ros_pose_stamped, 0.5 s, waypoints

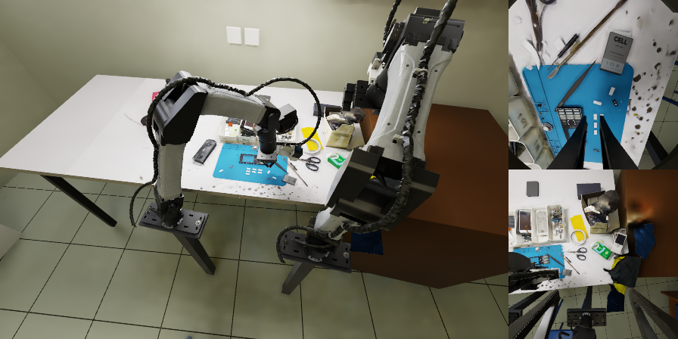R 271 -274 311, 47 1 -88, 0 -100 -1, 93. L 265 -42 54, 8 -9 -99, -100 -5 -8, 20. Camera -231 -95 654, 60 13 -79, 22 -98 0
right_pose: {position: {x: 0.2715, y: -0.2741, z: 0.3115}, orientation: {x: -0.970, y: 0.003, z: -0.244, w: 0.004}}
right_gripper: {position: 0.0932}
left_pose: {position: {x: 0.2651, y: -0.0423, z: 0.0539}, orientation: {x: 0.722, y: -0.689, z: 0.061, w: 0.004}}
left_gripper: {position: 0.0198}

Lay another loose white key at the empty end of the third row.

left_pose: {position: {x: 0.2634, y: -0.0434, z: 0.0292}, orientation: {x: 0.619, y: -0.785, z: 0.022, w: -0.005}}
left_gripper: {position: 0.0194}
